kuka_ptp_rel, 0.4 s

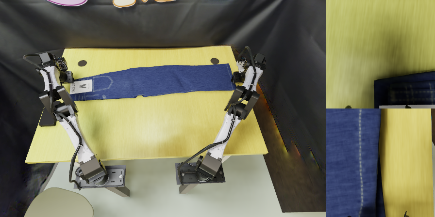R joints -33 157 148 -57 -14 -30, 538 -522 38, 48 0 -88, 1 -100 0, 44. L joints 28 154 144 -53 11 20, 559 493 40, 47 5 -88, 10 -99 0, 45. Camera -156 -31 877, 51 -3 -86, -4 -100 2

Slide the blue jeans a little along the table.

R: PTP_REL {A1 0.15, A2 0.17, A3 -1.66, A4 1.54, A5 0.44, A6 0.43}
L: PTP_REL {A1 0.11, A2 0.04, A3 -2.12, A4 2.08, A5 0.27, A6 0.17}
L: GRIP(44.3)
